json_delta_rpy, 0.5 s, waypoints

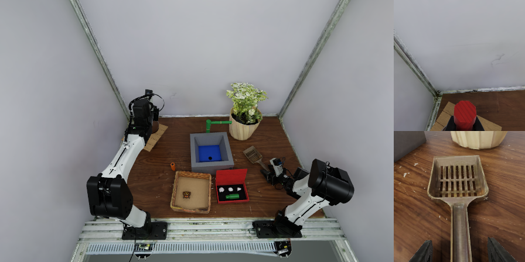R 303 -345 20, 80 42 -43, 47 -88 0, 61. L 499 304 347, 96 15 -25, 8 -96 -27, 17. Camera -121 62 873, 65 0 -76, -1 -100 -1

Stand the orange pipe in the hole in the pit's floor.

{"right": {"position": {"x": -12.1, "y": 18.5, "z": 55.5}, "rotation": {"roll": 2.6, "pitch": 6.8, "yaw": 0.3}}, "left": {"position": {"x": 0.0, "y": -0.1, "z": 0.1}, "grip": 0.00}}
